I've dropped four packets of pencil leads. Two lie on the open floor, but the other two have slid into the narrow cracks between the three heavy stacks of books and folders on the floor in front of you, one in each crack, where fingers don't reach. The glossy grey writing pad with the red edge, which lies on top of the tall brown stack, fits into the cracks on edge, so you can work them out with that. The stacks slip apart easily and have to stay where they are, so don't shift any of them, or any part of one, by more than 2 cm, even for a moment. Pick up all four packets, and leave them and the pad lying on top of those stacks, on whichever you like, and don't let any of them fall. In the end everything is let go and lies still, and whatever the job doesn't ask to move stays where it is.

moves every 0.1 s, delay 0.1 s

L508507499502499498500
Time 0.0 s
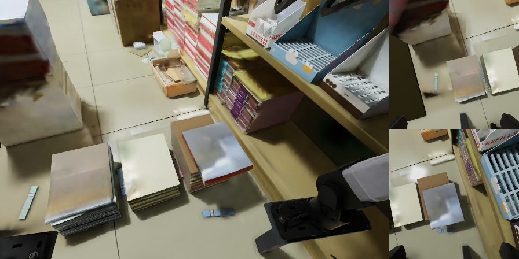C549 R544528350493585553599501511092 L394529324493585551599501511092

L517514499503497495500
L527519498506495492500
L533515499510494491500
L533514500513492490500
L533514503514491489500
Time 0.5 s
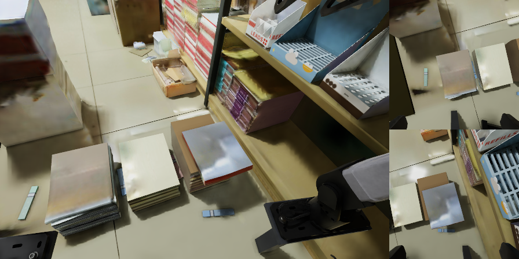C549 R544528350493585553599501511092 L402539322499586550599494513092

L532515505514490489494
L532514507514489488494
L531513507514489488495
L530512508515488488500
L530513508515488488500
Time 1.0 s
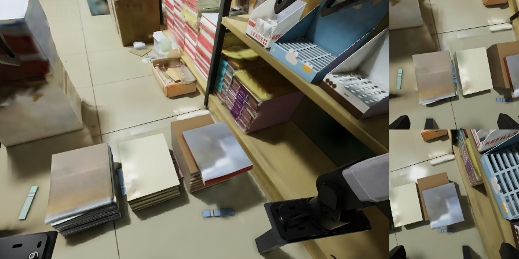C549 R544528350493585553599501511092 L418552319507581558596479517086

L530512508515487487500
L529511509514486486500
L529511510515486486500
L529511510515486486494
L530511510515486485494
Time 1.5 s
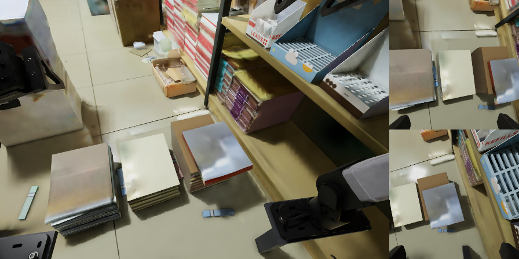C549 R544528350493585553599501511092 L431563318512575565592467521085

L529509511515485485495
L529508511516485484500
L530507511516485483500
L530508511515485483500
L531508511515485483500
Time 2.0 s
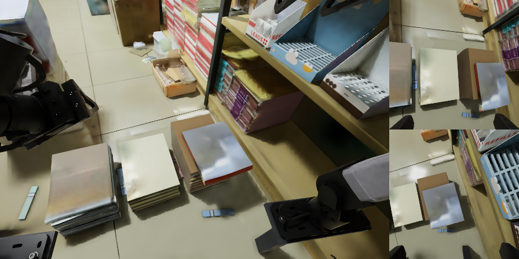C549 R544528350493585553599501511092 L445575316516565574585452524079

L532509511515485482500
L532511510514486482495
L532509510515486481495
L534506510515486480495
L535505509515486479500
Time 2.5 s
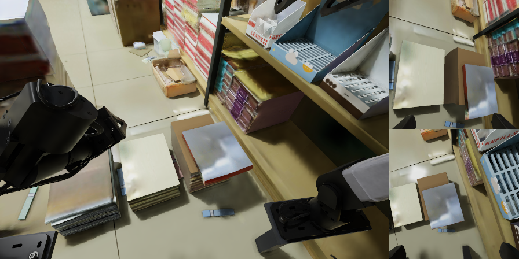C549 R544528350493585553599501511092 L457587316516558580578443526075

L535506509515486479500
L535507508515487478500
L535507507515487478500
L535506506515488478500
L536505505514488478495
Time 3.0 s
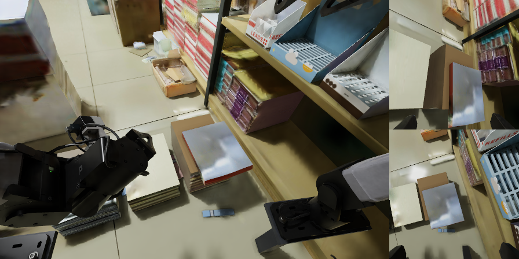C549 R544528350493585553599501511092 L470599315515548587568431526073

L540502506514488477495
L543502506514489476500
L541505505514489477500
L537509503513489479500
L535510502512489480500
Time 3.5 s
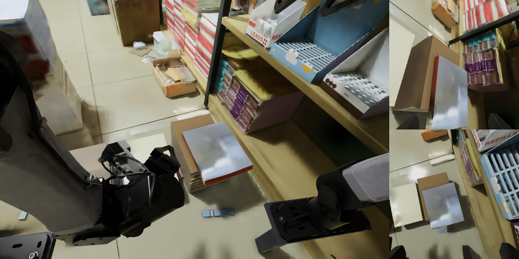C549 R544528350493585553599501511092 L485609315515534593552418522069

L535511501512490481495
L533513500511490483495
L531516499511490484495
L529518498511490485500
L528520497510490486500
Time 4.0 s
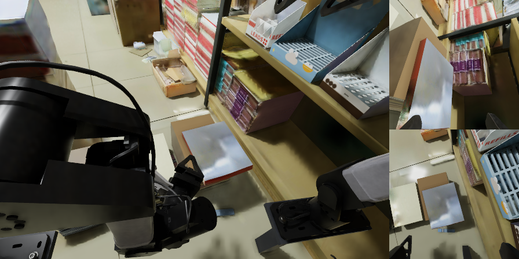C549 R544528350493585553599501511092 L501618315512521597534407516063

L527521497510490487500
L527521496510490487500
L527522496509490487500
L525524495509491488495
L525525495509491489495
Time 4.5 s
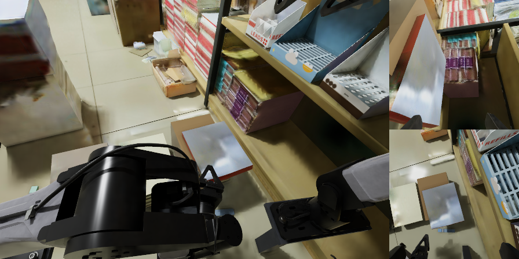C549 R544528350493585553599501511092 L515628314507509599516402508062

L522528496508491491500
L519529497507492494500
L510520498505493498500
L504520500504495501500
L501519501503496502500
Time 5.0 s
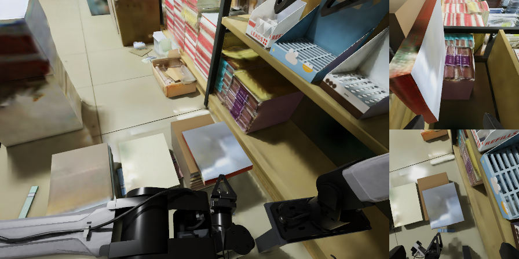C549 R544528350493585553599501511092 L526638314500500600501400500059

L502521502502497502500
L499521503501498504500
L498515502500498504500
L498513502500499504500
L498514502500499504500
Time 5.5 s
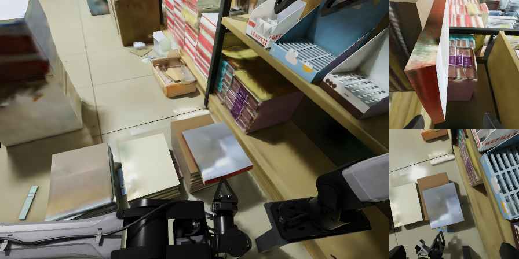C549 R544528350493585553599501511092 L528643315499498600498400498059

L497518503500499505500
L496520504500499506500
L495519505500499506500
L496517506500499505500
L496514506500499504500
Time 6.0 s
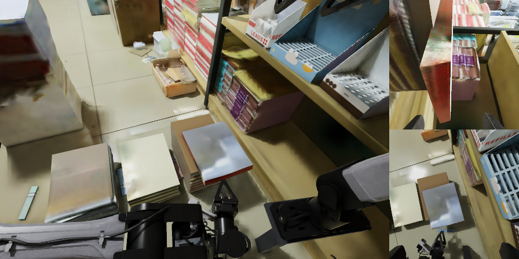C549 R544528350493585553599501511092 L529647315498498600498400498059

L496511505500499504500
L496509504500499505500
L495509503500499505500
L495509503500499504500
L495509503500499504500
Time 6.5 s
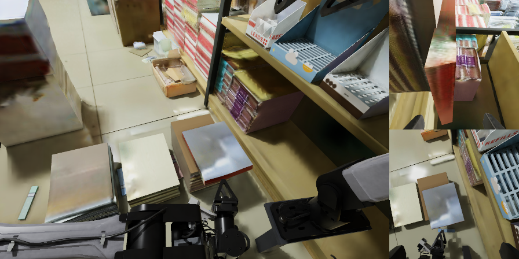C549 R544528350493585553599501511092 L529648315498497600499400497059

L495508503499500504500
L497504502
L499502501
L502498500
L504497500
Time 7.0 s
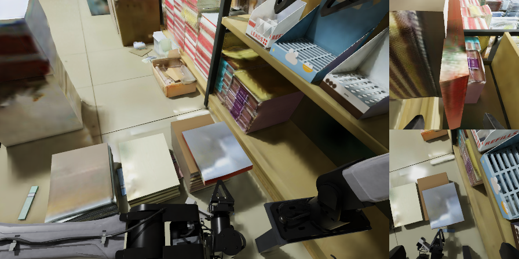C549 R544528350493585553599501511092 L527651316497498600502400498059

L504496500
L505494500
L505493500
L506492500
L506491500
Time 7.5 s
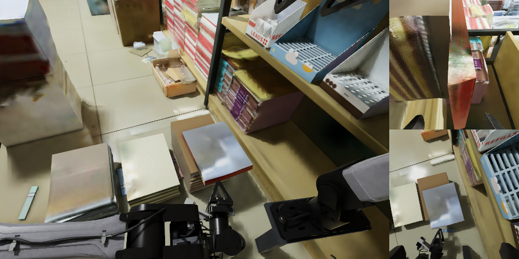C549 R544528350493585553599501511092 L526652316497498600504400499059

L506492500
L504495500
hold
hold
hold
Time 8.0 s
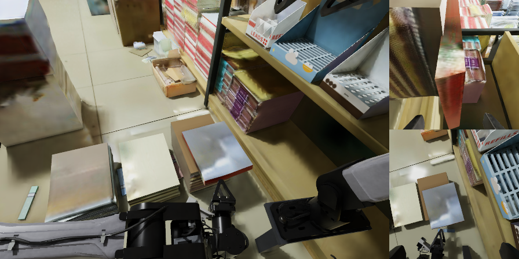C549 R544528350493585553599501511092 L527650316497498600503400498059

L499502508
L499502516
L498502522
L498502525
L501502522
L503502517
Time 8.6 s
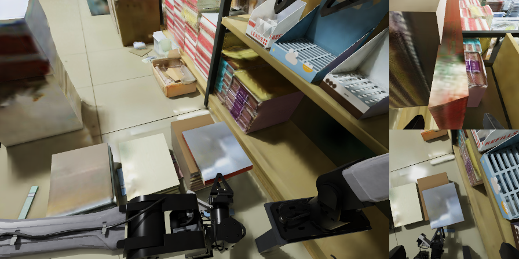C549 R544528350493585553599501511092 L527649323496498600502400498059

L503504514
L500506513
L499507510
L498508506
L498508502500500502460
